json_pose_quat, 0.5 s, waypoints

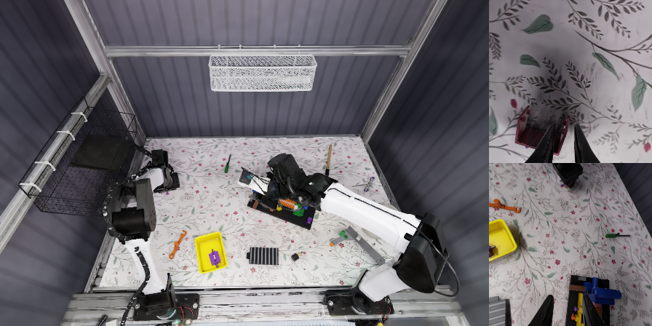R 291 22 208, 37 61 -70, 93 -29 24, 32. L 449 373 22, 41 11 -91, 25 -97 -1, 20. Camera -123 62 872, 63 -1 -78, -2 -100 0
{"right": {"position": [0.291, 0.022, 0.208], "rotation": [0.129, -0.714, -0.582, -0.367], "gripper": 0.032}, "left": {"position": [0.449, 0.373, 0.022], "rotation": [0.032, -0.968, -0.122, -0.216], "gripper": 0.020}}

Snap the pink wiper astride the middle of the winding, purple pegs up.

{"right": {"position": [0.291, 0.023, 0.209], "rotation": [0.130, -0.717, -0.578, -0.368]}, "left": {"position": [0.453, 0.373, 0.022], "rotation": [0.031, -0.969, -0.119, -0.216], "gripper": 0.021}}
